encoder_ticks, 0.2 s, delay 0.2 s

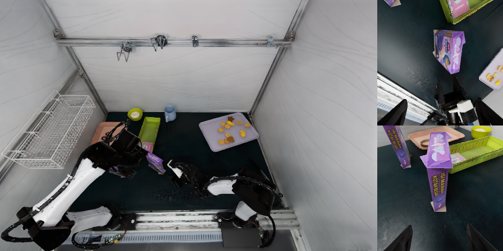R joints 56 89 29 33 -1 0, 222 32 95, 48 74 -47, 84 -54 -1, 66. L joints -37 68 77 -77 -2 -92, 202 167 251, 32 -20 -93, 77 -51 38, 87. Camera -125 -41 927, 63 -2 -78, -2 -100 1
2685,3066,2374,2423,2039,2044,66,1632,2823,2929,1172,2029,1005,87

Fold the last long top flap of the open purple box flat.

2684,3047,2382,2444,2038,2044,66,1632,2823,2929,1172,2029,1005,88
